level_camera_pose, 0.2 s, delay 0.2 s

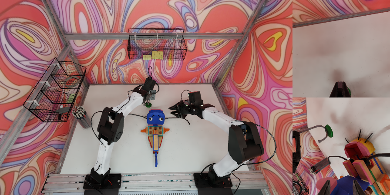R 166 750 497, -71 61 35, 41 76 -51, 33. L 23 743 635, 15 72 68, 98 -2 -19, 6. Camera 891, 0 78 63, 100 0 0
R542688374429561535541576449033 L506686409515572568598498481006

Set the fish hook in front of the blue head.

R540688374427559534539577449032 L519692409503571571600499496002
